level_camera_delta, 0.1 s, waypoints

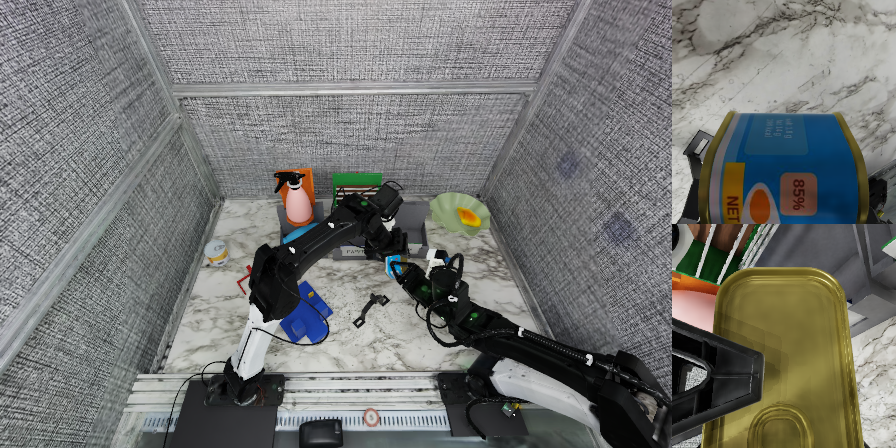R 164 679 422, -51 30 81, 50 87 0, 53. L 158 660 452, 51 86 0, 85 -51 -16, 69. Camera 856, -1 75 66, 100 2 0

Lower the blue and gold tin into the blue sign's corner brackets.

R500500500500501499459 L502511500499499502501
